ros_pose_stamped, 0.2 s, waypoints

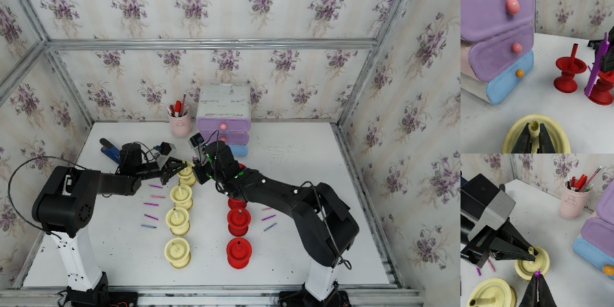R 390 50 174, 65 60 -46, 67 -74 -2, 3. L 428 105 105, 40 -88 -25, -91 -42 1, 10. Camera -139 -54 861, 63 -1 -77, -1 -100 1
right_pose: {position: {x: 0.3904, y: 0.0496, z: 0.1741}, orientation: {x: -0.799, y: -0.305, z: -0.481, w: 0.194}}
right_gripper: {position: 0.0031}
left_pose: {position: {x: 0.4275, y: 0.1046, z: 0.1053}, orientation: {x: 0.668, y: -0.424, z: 0.512, w: 0.334}}
left_gripper: {position: 0.0097}

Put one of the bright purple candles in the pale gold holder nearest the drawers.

right_pose: {position: {x: 0.3932, y: 0.0564, z: 0.1890}, orientation: {x: -0.776, y: -0.316, z: -0.506, w: 0.206}}
right_gripper: {position: 0.0000}
left_pose: {position: {x: 0.4274, y: 0.1046, z: 0.1053}, orientation: {x: 0.670, y: -0.425, z: 0.509, w: 0.334}}
left_gripper: {position: 0.0039}
